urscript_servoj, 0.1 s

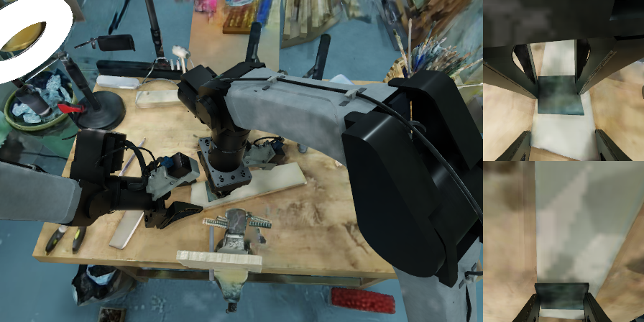R joints 39 127 95 -57 -10 110, 314 19 23, -9 16 -98, -95 -32 4, 41. L joints -13 107 36 15 49 47, 296 68 14, 18 -82 -54, -97 -22 2, 58. Camera 54 -4 570, 49 -4 -87, -4 -100 2
servoj([0.6740, 2.2124, 1.6632, -0.9939, -0.1823, 1.9217]) # right
rq_move(141) # right
servoj([-0.2353, 1.8733, 0.6245, 0.2684, 0.8546, 0.8233]) # left
rq_move(95) # left

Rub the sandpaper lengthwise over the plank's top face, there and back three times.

servoj([0.6710, 2.2154, 1.6373, -0.9930, -0.1736, 1.9368]) # right
rq_move(173) # right
rq_move(130) # left
